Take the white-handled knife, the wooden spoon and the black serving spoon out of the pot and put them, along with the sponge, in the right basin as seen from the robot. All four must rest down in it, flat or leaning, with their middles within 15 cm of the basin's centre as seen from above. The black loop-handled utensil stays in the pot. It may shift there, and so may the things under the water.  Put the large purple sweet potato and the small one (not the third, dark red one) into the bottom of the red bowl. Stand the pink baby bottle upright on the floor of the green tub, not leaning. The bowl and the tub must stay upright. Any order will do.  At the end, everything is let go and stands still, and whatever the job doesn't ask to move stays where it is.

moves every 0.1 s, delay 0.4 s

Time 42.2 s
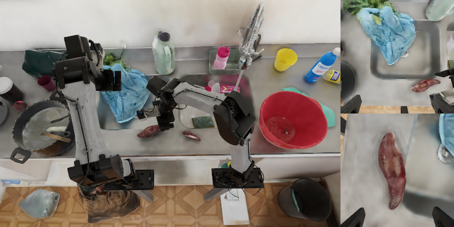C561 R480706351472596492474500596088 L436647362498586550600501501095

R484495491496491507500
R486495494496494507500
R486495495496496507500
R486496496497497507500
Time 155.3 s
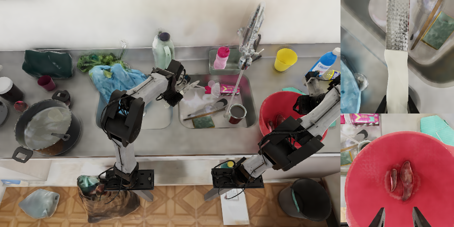C561 R616671347500593536600501499037 L498708379515597520566505425024

L536523507497522498490
L532520507497519498490
L533525506497520498490
L532528505496522499490
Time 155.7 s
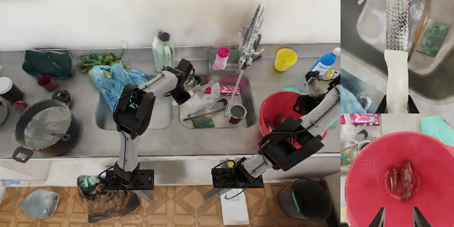C561 R616671347500593536600501499037 L508712384519597518551506414024

L531527505496520499490
L526534506495519499490
L520539506494518500490
L517540508494516500490
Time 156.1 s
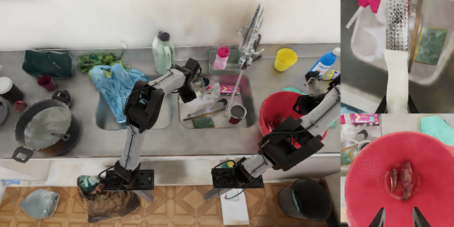C561 R616671347500593536600501499037 L519718389522596515533507406024

L507544507493512500490
L496546505492507500490
L490545505492504500490
L487545508493501499490
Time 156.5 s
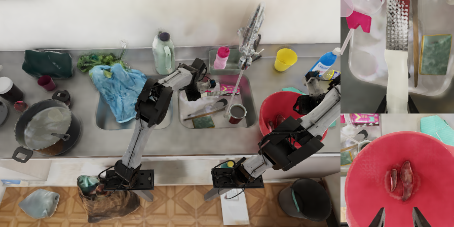C561 R616671347500593536600501499037 L525725394524596511519507402024

L490542507494501499490
L494537505495501498490
L499531503496501497490
L501523500497501497490
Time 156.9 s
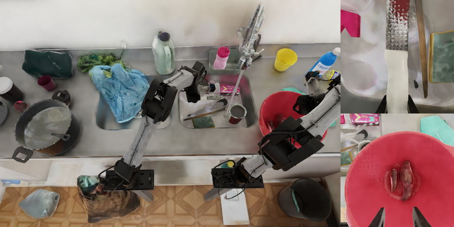C561 R616671347500593536600501499037 L525737398522597506512503401024

L501521499497501497490
L501520498497501497490
L501522497496501497490
L500524495495501497490
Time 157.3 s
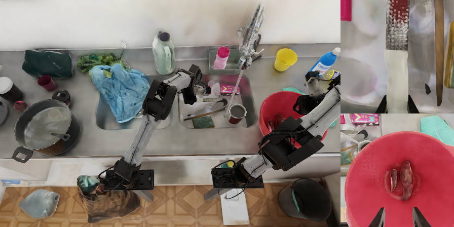C561 R616671347500593536600501499037 L522746400521598504513502401024

L499524495495501498490
L500522495496501497490
L500520496496501497490
L500517495496501497490
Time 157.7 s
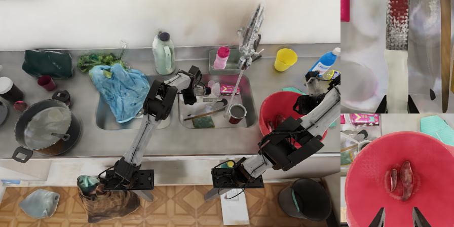C561 R616671347500593536600501499037 L522749401521598505513503401024

L499517494495501498490
L499516493495501498490
L499515493495500498490
L499513493495500498490
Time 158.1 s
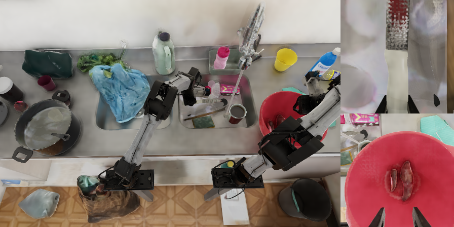C561 R616671347500593536600501499037 L523752402522597506512503401024

L499513493495500498490
L499512494496500498490
L499508496497500499490
L499503497
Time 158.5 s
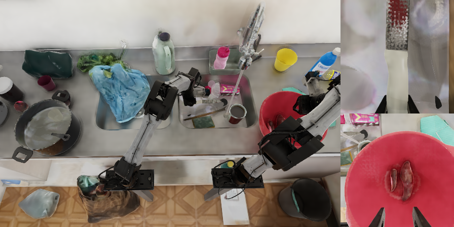C561 R616671347500593536600501499037 L523753402522597505512503401024

L499502498
L499501498
L499501498
L499501498
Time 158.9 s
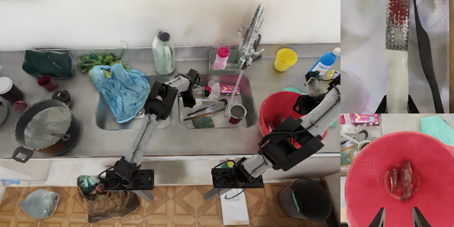C561 R616671347500593536600501499037 L523755400524597502513499401024

hold
hold
L500501499500501501516
L500501499500501500516
L500501499500500500512
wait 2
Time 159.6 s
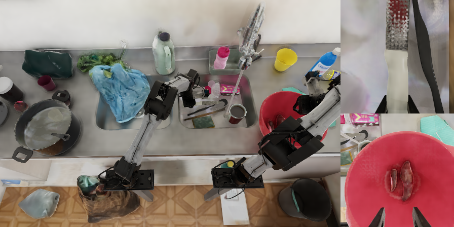C561 R616671347500593536600501499037 L523756400524597502512499401027

hold
L499482499
L498464499
L497446499
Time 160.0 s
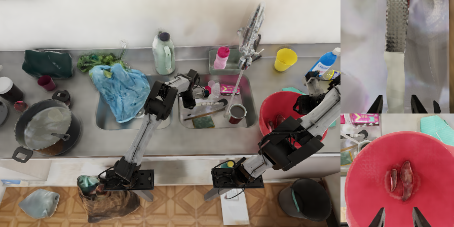C561 R616671347500593536600501499037 L522756400524597502512499401038

L498429502
L498416506504500498500
L497413507505500498500
L493416505504500498500
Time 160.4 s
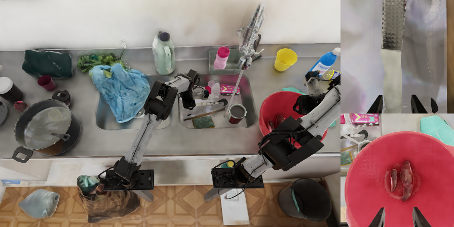C561 R616671347500593536600501499037 L522755399523597499512496401038

L487421501503500499500
L482425499
L479425497
L484441498
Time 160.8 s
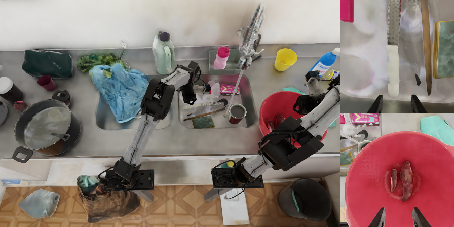C561 R616671347500593536600501499037 L521738399523597500512497401038

L490457499
L495471499
L497479501
L498479503503500498500
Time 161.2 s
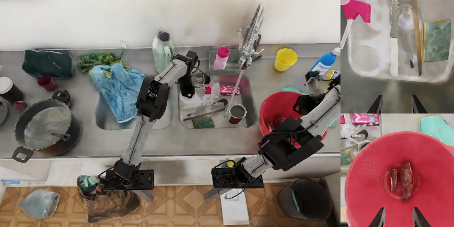C561 R616671347500593536600501499037 L517719398523597500512497401038

L499479504504500498500
L500479505504500497500
L500481505504499498500
L500487504503499498500
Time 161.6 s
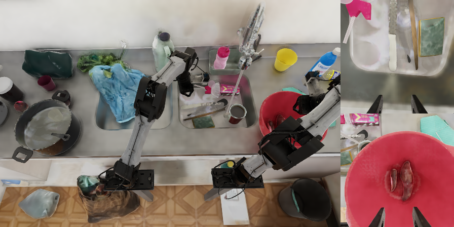C561 R616671347500593536600501499037 L516717397522598498512496401038

L500496501
L500503499
L500506499
L500506498
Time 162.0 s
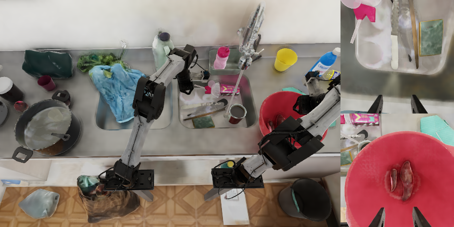C561 R616671347500593536600501499037 L516712398524597502512499401038

L500506498
L500506498
L499506498
L499506498
L500505498
L500504499
L500503500
L500503500
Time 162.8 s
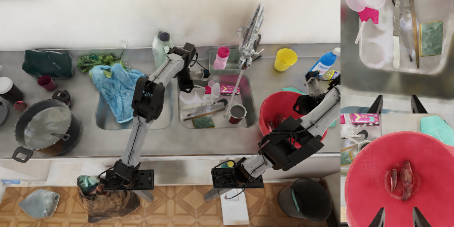C561 R616671347500593536600501499037 L515711398524597503512500401038

L501503500
L501503500
L501503500
L501503500
L500503500
L500503500
L500503500
L500503500
L500503500
L500502499
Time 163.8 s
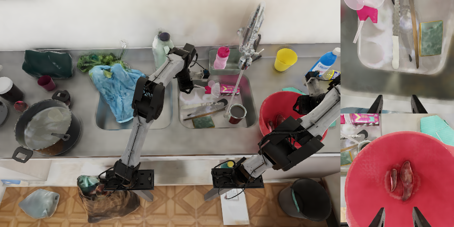C561 R616671347500593536600501499037 L515712398524597502512499401038

done
